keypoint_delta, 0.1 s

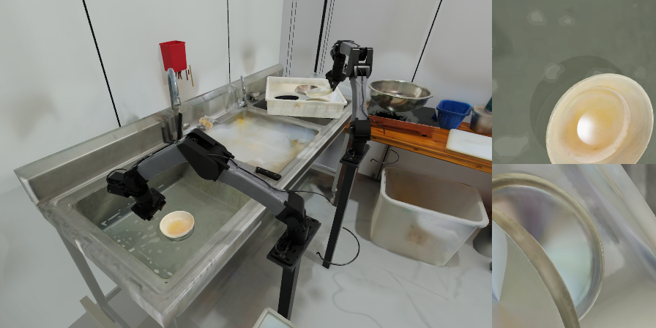R 508 476 1525, 4 97 23, 74 12 -66, 6. L -337 691 724, -2 91 41, 56 -33 76, 40. Camera 707, 0 55 84, 100 0 0

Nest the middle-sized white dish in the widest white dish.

R500516506506501498498500505 L510527494519496502517504495
